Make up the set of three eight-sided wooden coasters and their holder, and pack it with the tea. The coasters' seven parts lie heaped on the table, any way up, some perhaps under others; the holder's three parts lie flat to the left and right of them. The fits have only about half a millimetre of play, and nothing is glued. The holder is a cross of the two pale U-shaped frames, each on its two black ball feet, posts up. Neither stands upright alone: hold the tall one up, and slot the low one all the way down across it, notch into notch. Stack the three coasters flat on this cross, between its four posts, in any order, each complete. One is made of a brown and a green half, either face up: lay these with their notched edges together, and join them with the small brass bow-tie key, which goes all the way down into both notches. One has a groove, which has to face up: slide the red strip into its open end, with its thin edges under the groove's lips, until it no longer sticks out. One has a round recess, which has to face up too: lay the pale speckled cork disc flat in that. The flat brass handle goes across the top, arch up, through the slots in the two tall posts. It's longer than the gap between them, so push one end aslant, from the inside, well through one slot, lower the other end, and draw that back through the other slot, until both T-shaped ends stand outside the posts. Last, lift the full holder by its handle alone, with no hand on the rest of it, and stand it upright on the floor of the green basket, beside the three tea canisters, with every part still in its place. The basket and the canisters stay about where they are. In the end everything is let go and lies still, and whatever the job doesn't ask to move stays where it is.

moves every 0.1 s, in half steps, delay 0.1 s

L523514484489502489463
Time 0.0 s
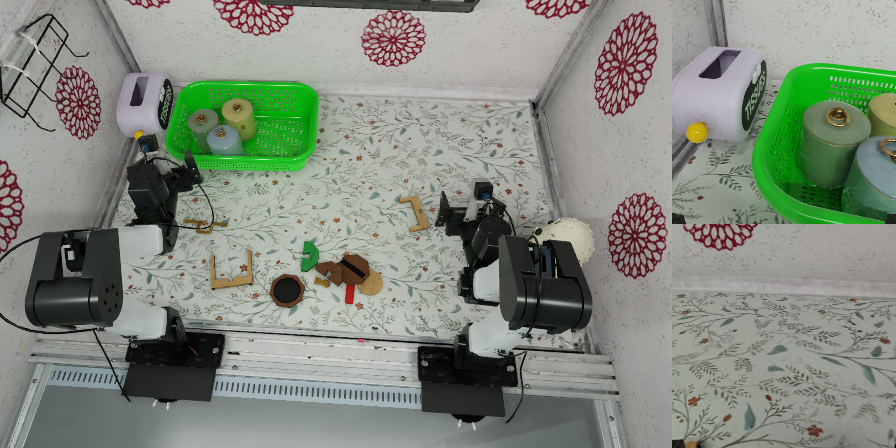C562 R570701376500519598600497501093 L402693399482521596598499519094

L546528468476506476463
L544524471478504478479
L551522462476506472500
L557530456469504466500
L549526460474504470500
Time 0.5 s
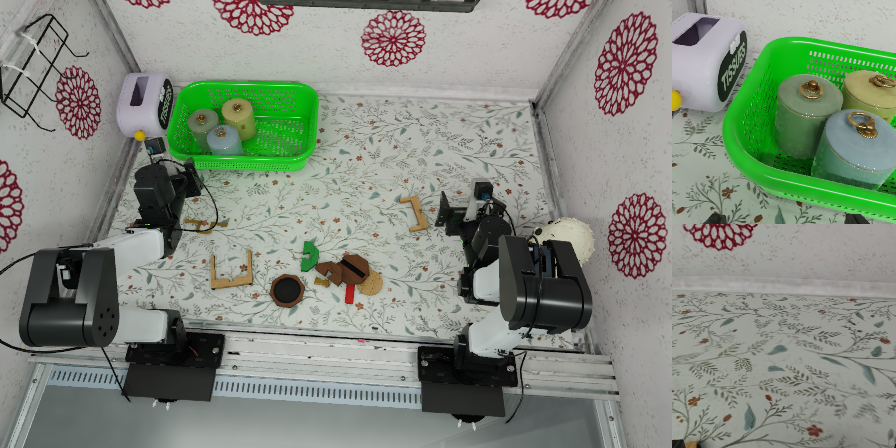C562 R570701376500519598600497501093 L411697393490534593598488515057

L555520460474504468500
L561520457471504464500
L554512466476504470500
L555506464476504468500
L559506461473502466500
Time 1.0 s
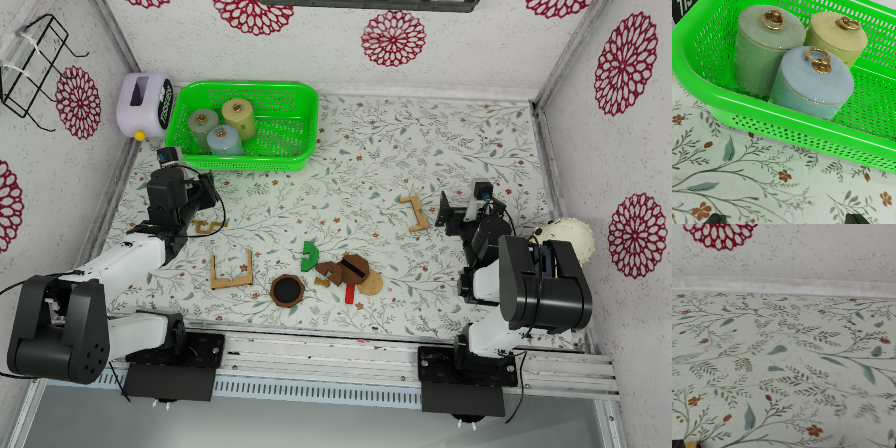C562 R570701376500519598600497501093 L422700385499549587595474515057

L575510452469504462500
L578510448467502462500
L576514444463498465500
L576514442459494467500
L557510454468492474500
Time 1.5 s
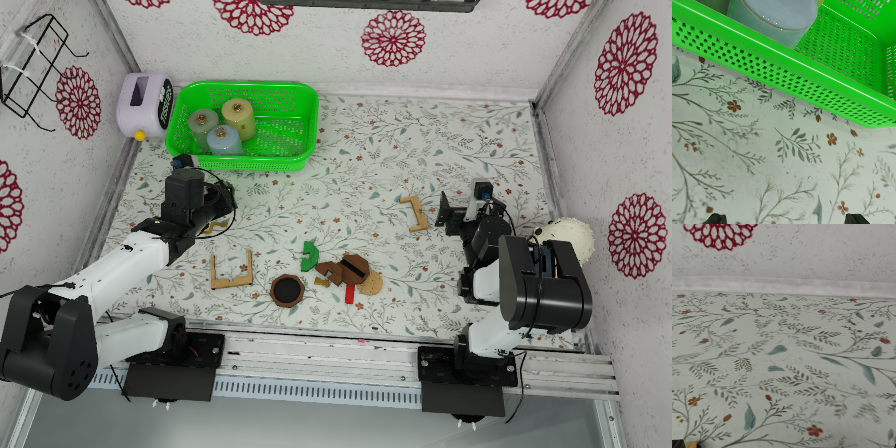C562 R570701376500519598600497501093 L438703376514564576589459519057

L555510456466490478500
L557514454464488481500
L553510458467490484500
L555512456465488487500
L555514454463484487500
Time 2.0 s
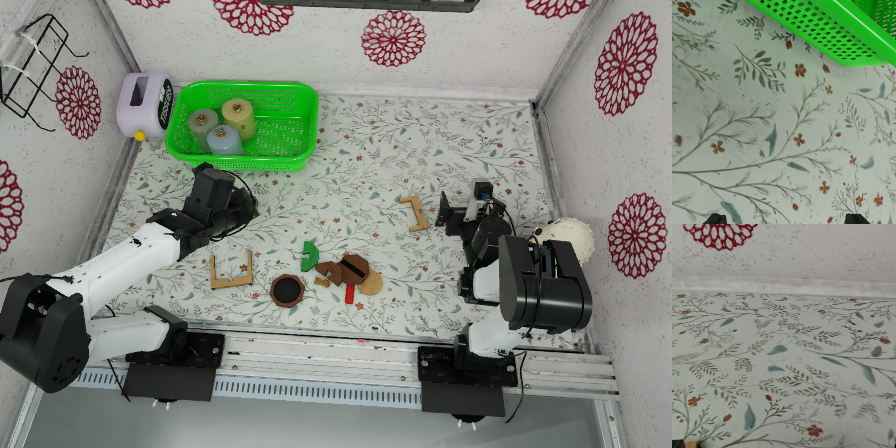C562 R570701376500519598600497501093 L451704368521575563583453529057

L549512458467486488500
L549514454465484491500
L550514450463482493500
L547512456467486494500
L551514452466484499500
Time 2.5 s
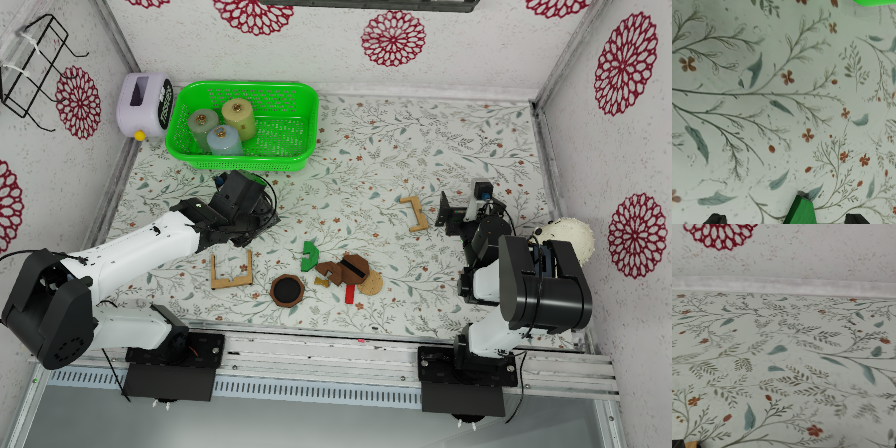C562 R570701376500519598600497501093 L464707359523585548579455541057

L550516448464480501500
L550516450466480503500
L552516444466480507500
L550516444465476511500
L552516444465476513500
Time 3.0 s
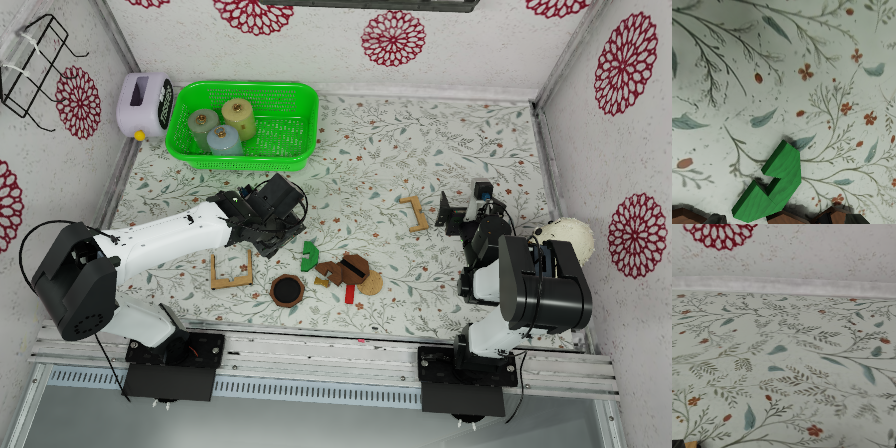C562 R570701376500519598600497501093 L477709351519592533576465555057

L552518440465476515500
L546518438465474517500
L542516439465476517500
L520512452473480516500
L511510459477482514500
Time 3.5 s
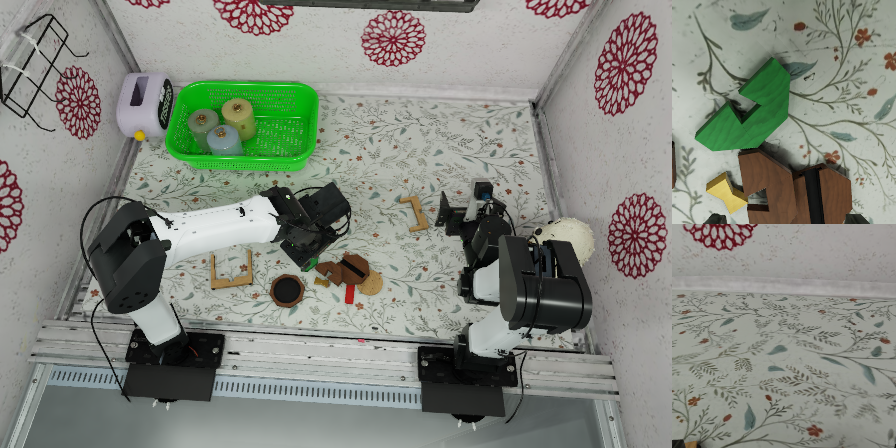C562 R570701376500519598600497501093 L492711343513597519571477567057

L507510465481486513500
L516508469483488513500
L514510469485492513500
L508508471485492511500
L500506474487492511500
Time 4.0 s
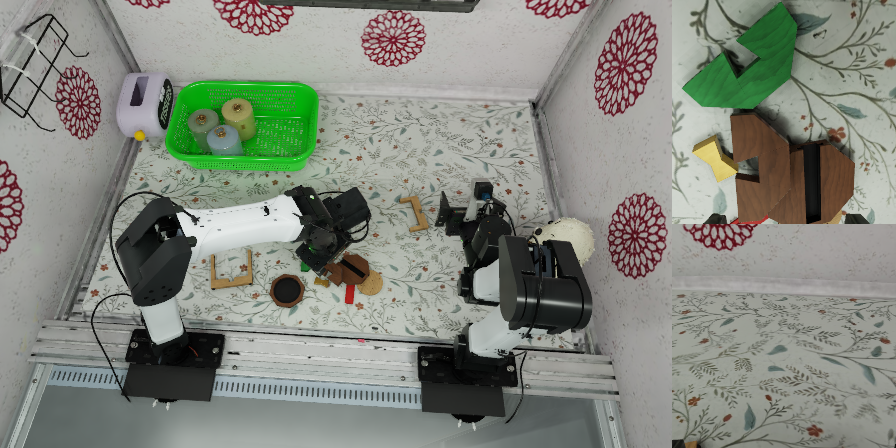C562 R570701376500519598600497501093 L498712340510599513568484572057

L498506478487494511500
L500506478489494511500
L500508476489496513500
L498506476489496513500
L492506479489496511500
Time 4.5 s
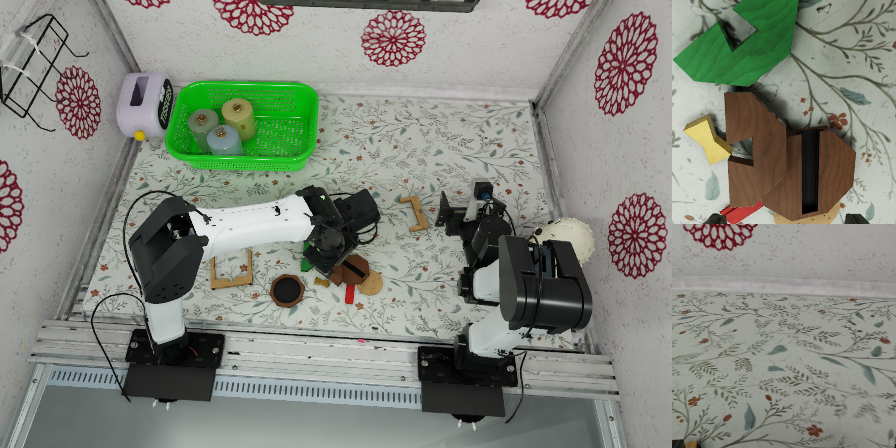C562 R570701376500519598600497501093 L501713339509599511566486574057

L487504483491496511500
L483504483493496511500
L483504485493498511500
L483504485493498511500
L483504485493498511500
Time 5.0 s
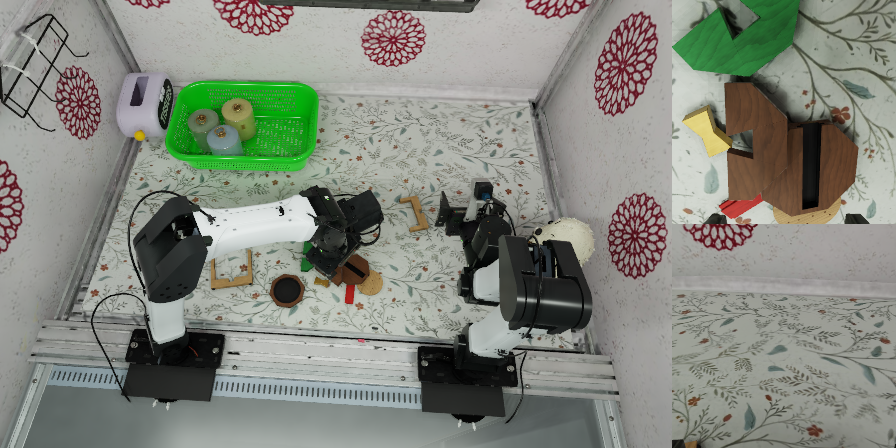C562 R570701376500519598600497501093 L501713338508599509566488574057

L485504487495498510500
L489504491496500506500
L494502494
hold
hold
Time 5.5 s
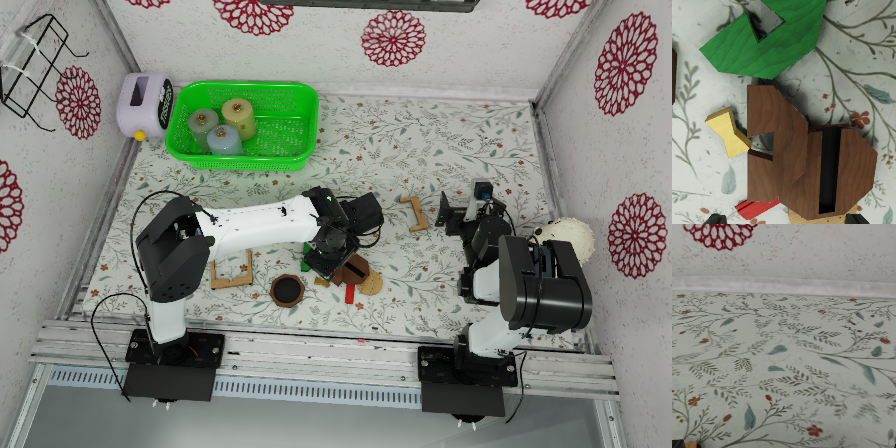C562 R570701376500519598600497501093 L499713336504600507566492575057

hold
hold
L504508504487502489500
L506516506476504476500
L503526508470506470500
L495530512470506470500
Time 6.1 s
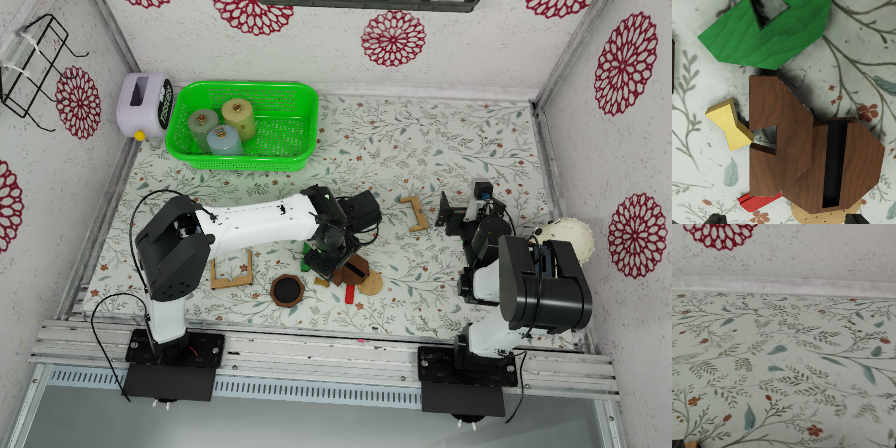C562 R570701376500519598600497501093 L499716336509600497565496576057

L503516508480508475500
L512512501488510479500
L512512499493510483500
L508518499493506486500
L504518502495504490500
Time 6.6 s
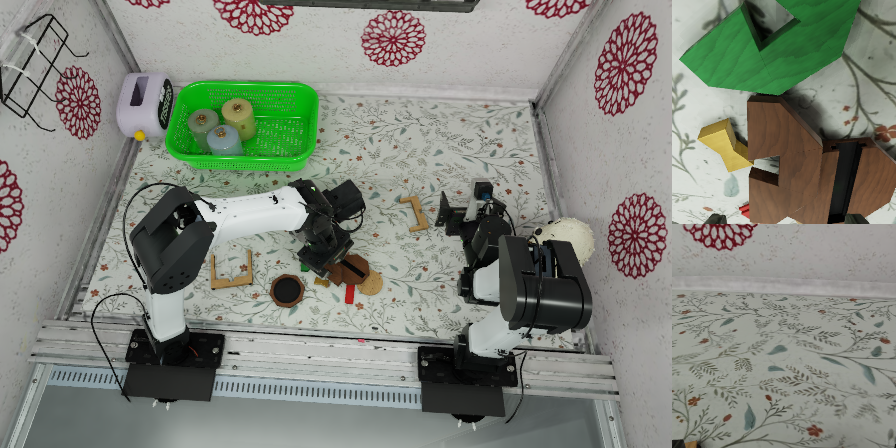C562 R570701376500519598600497501093 L499719337519597487566497575057

L504520500498504494500
L504522498
L502524496
L502518496
L500514498
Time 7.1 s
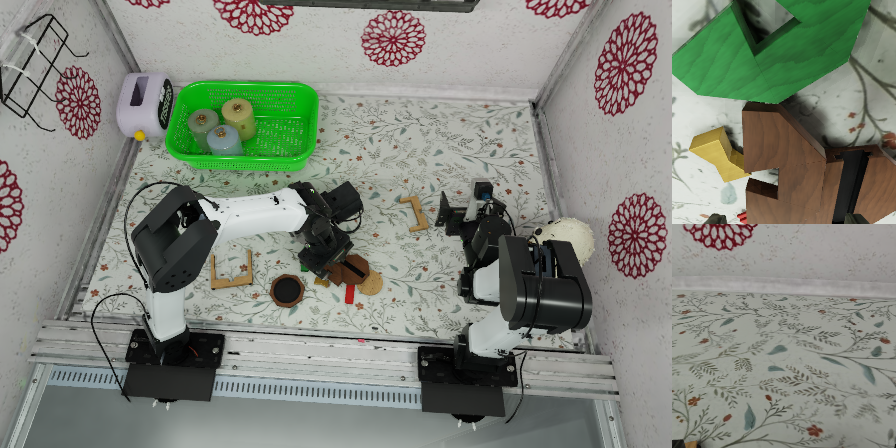C562 R570701376500519598600497501093 L499721336520597486566497575057

L500510500
L500510500
L500510500
L500510498
L500508498
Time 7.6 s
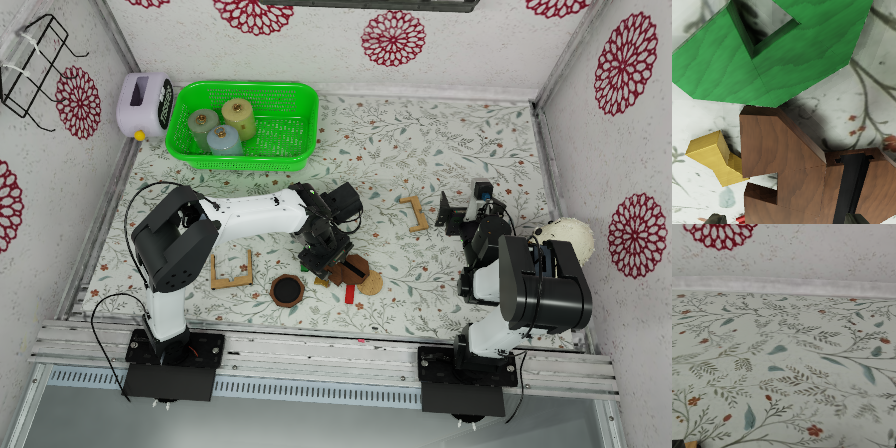C562 R570701376500519598600497501093 L499722336521597486567497574057

L500504500
hold
hold
hold
hold
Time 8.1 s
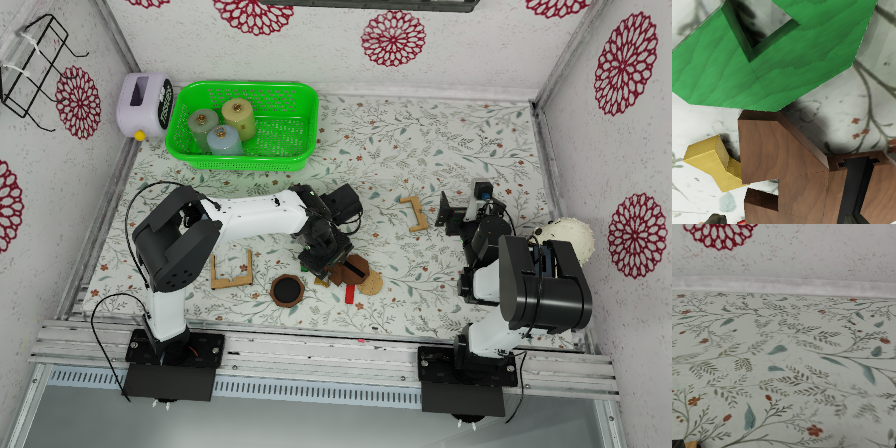C562 R570701376500519598600497501093 L499722336521597486568496574057

hold
L500504498
L500508498
L500512498498500500500
L502512500
L502508500
L502504500
hold
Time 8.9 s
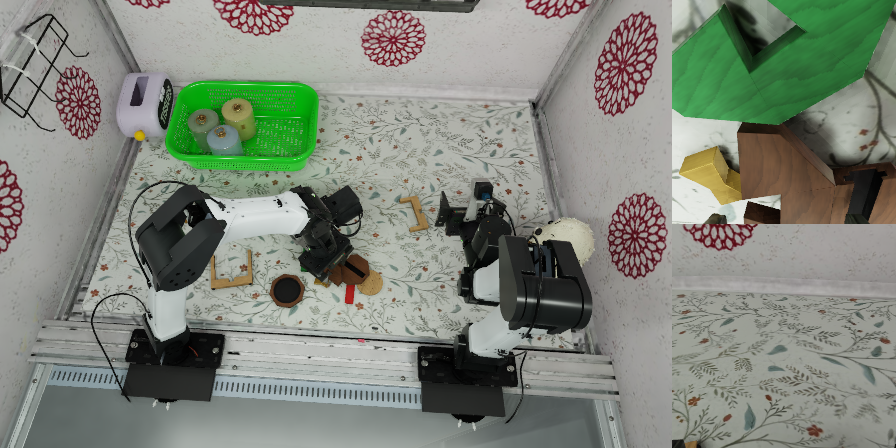C562 R570701376500519598600497501093 L499724336521597485568497574057

hold
hold
L500500500500500500494
L500500500500500500494
L500500500500500500488
L500500500500500500488
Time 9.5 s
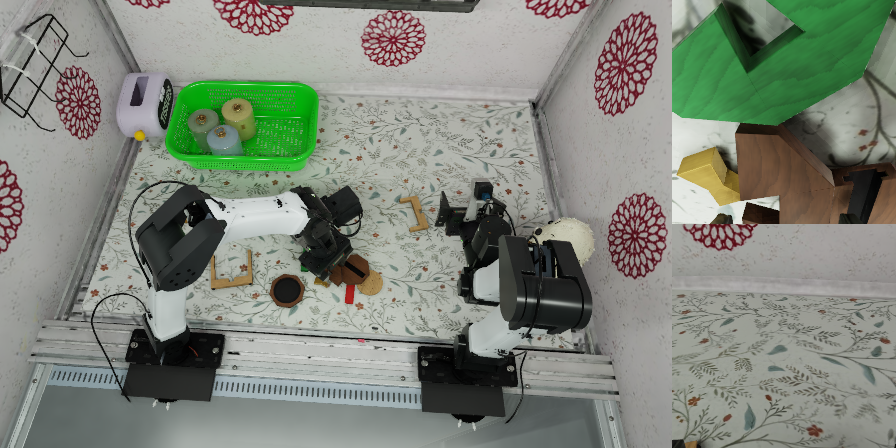C562 R570701376500519598600497501093 L499724336521597485568497574047

L500500500500500500488
L500500500500500500488
L500500500500500500488
L500500500500500500488
L500500500500500500494
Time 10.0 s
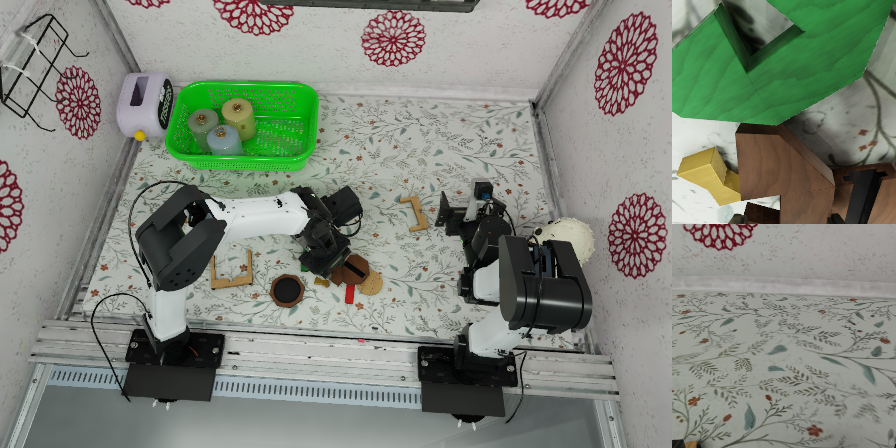C562 R570701376500519598600497501093 L499724336521597485568497574037

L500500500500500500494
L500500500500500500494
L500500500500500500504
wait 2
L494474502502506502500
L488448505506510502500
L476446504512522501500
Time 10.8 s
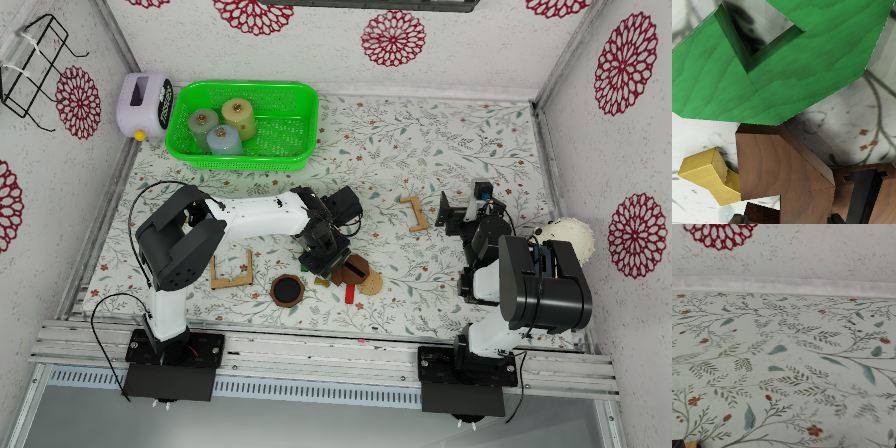C562 R570701376500519598600497501093 L499724336519597484569498572037

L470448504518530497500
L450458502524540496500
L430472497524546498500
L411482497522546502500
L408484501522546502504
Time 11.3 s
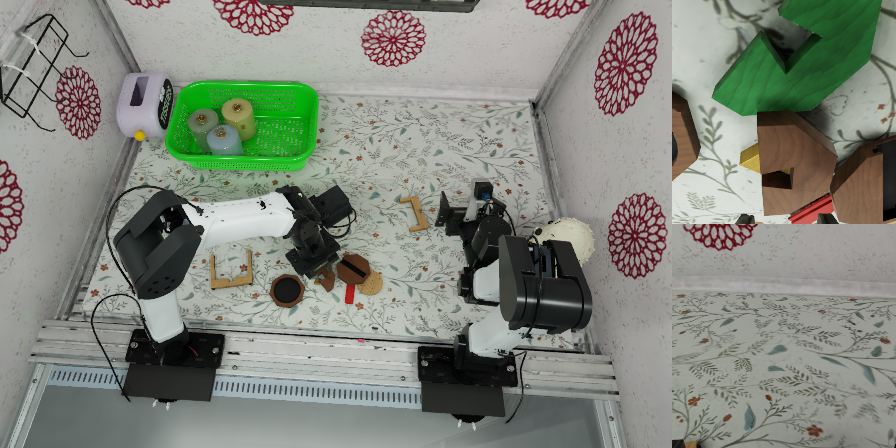C562 R570701376500519598600497501093 L489720333517598487584493554032

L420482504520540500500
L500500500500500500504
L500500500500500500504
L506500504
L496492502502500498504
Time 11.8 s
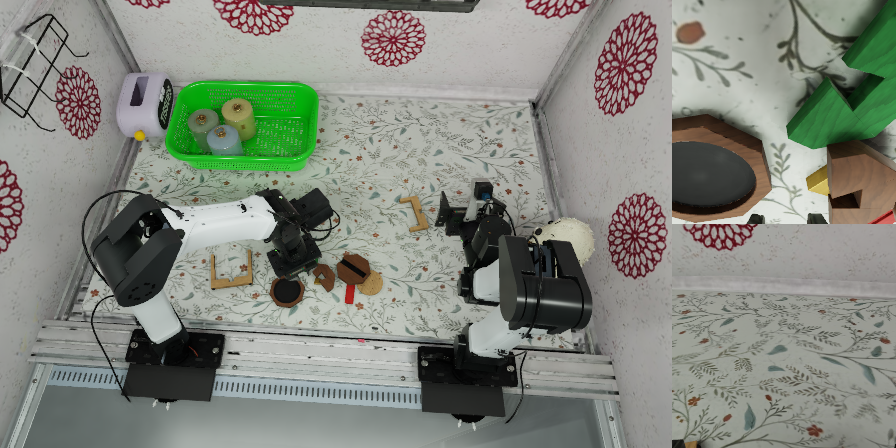C562 R570701376500519598600497501093 L481721332514598488589493546021

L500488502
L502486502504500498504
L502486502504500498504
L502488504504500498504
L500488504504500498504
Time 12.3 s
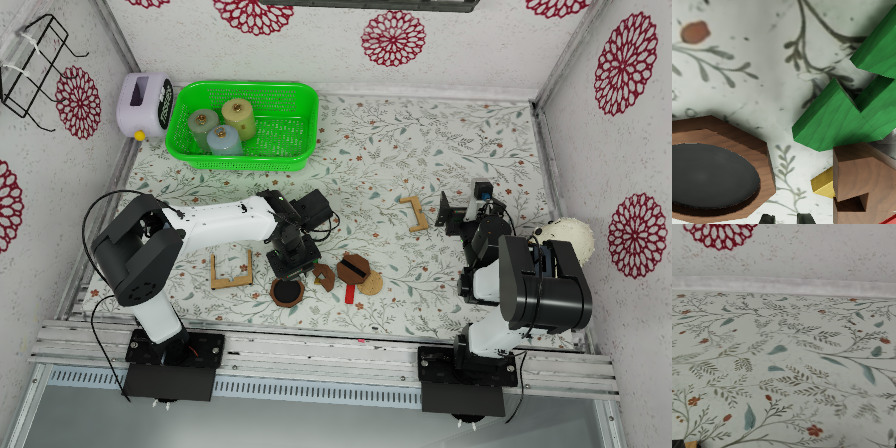C562 R570701376500519598600497501093 L481721332514598487589493546011

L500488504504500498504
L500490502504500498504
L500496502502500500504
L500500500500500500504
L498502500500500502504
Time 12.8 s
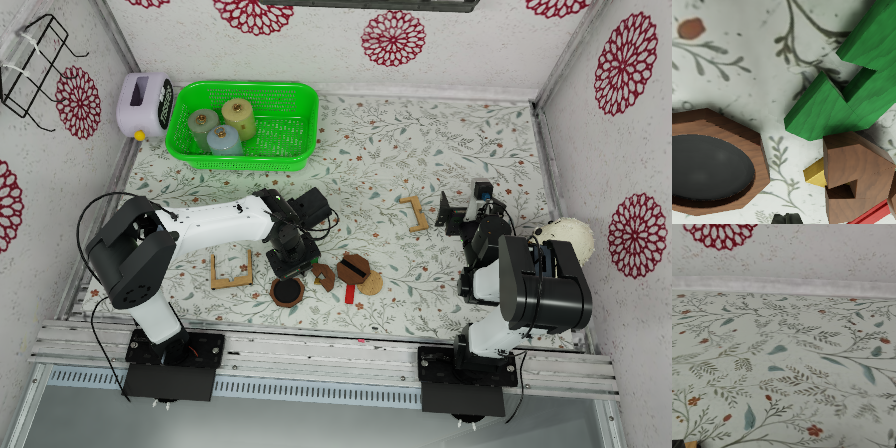C562 R570701376500519598600497501093 L481719332516598489589491546001

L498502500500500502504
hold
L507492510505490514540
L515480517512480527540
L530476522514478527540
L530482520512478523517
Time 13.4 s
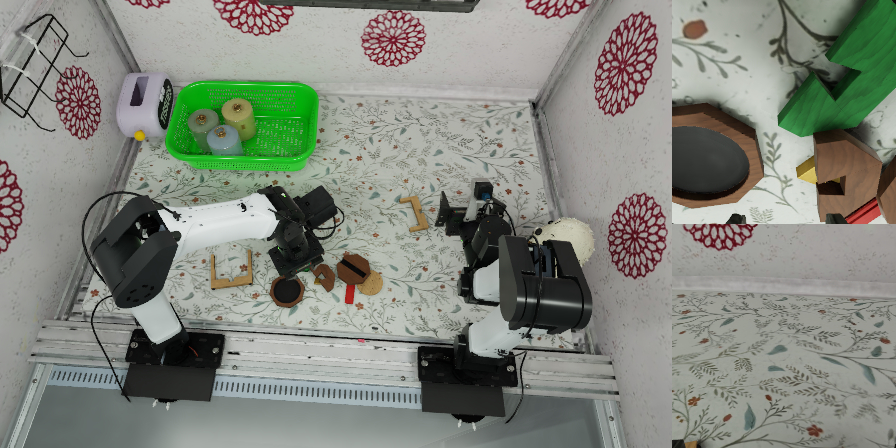C562 R570701376500519598600497501093 L485716334510599495587494548047

L513494515508480521509
L507498512505482520500
L509500509505484516500
L509500507505488512500
L509500509505488512500
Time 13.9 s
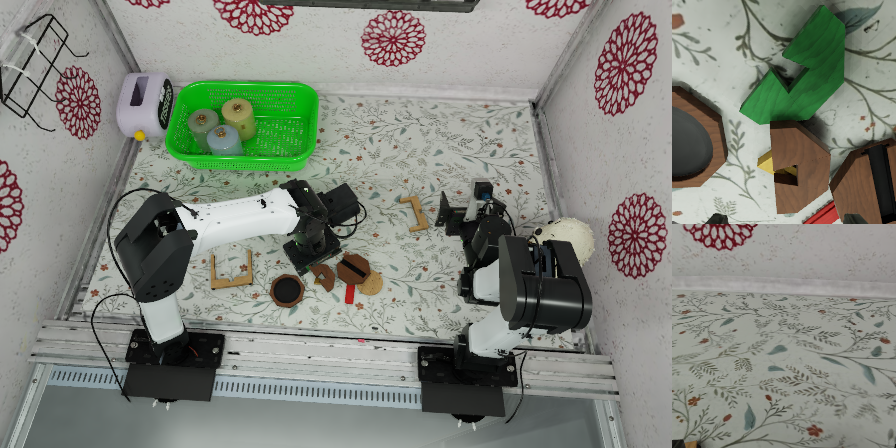C562 R570701376500519598600497501093 L489714337503600500583498555055

L511500509503490510500
L515500509503490510500
L510504505503492510500
L504506502503494508500
L498508500501496508500
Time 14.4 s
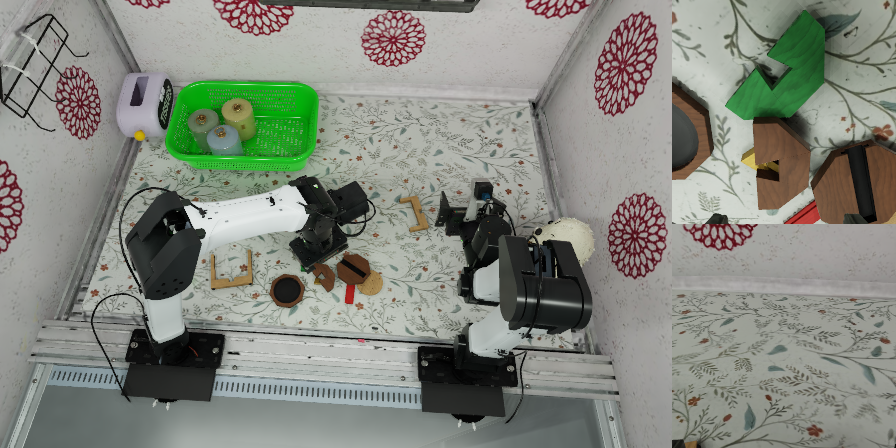C562 R570701376500519598600497501093 L491712338500600502581499558055

L498508500500496506500
L500508502
L502508502
L502508502
L502506500
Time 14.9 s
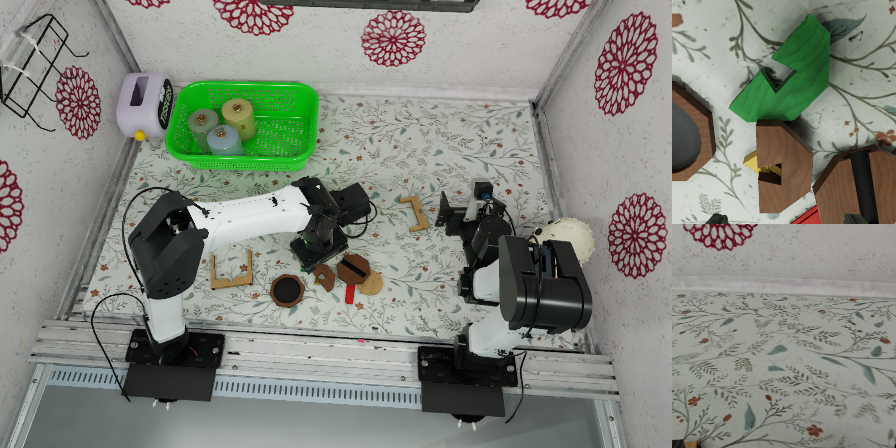C562 R570701376500519598600497501093 L491713338498600502580500559055

hold
hold
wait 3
L504518500500502498500
L508530499
L510538497500502496500
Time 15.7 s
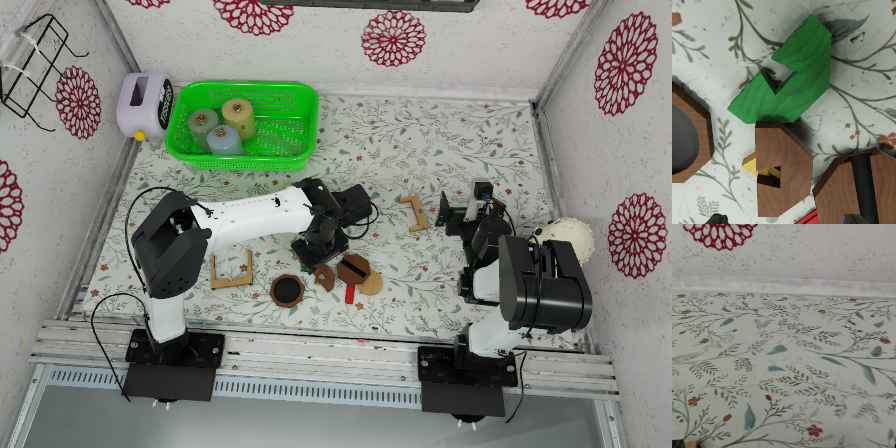C562 R570701376500519598600497501093 L492714339498600503580500560055

L504542496
L502538496
L502532498
L504530498
L502528498
